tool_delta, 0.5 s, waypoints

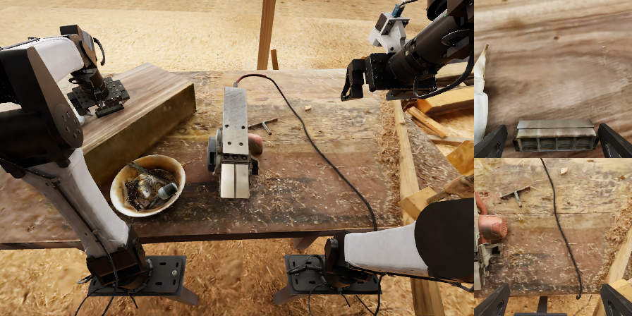R 274 243 363, 0 87 49, 100 0 1, 95. L -412 400 528, -31 86 40, 79 0 61, 94. Camera 561, 1 78 63, 100 -1 0

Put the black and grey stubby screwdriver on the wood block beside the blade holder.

R500500500 L459499417479493537460
